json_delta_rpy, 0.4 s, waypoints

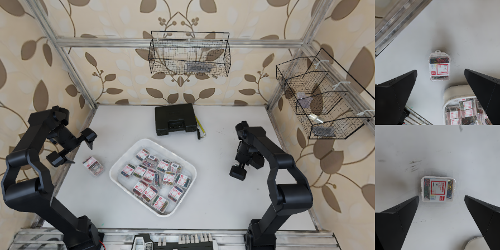R 294 -288 52, -7 2 -100, -91 41 7, 78. L 314 417 128, 1 -2 -100, 80 -60 2, 79. Camera -57 -56 791, 64 1 -77, 1 -100 0

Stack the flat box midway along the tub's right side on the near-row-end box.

{"right": {"position": {"x": -16.4, "y": 44.5, "z": 34.7}, "rotation": {"roll": 0.1, "pitch": 0.8, "yaw": 12.5}, "grip": 0.92}, "left": {"position": {"x": 0.2, "y": -0.1, "z": 0.0}, "rotation": {"roll": 0.0, "pitch": 0.1, "yaw": 0.0}}}
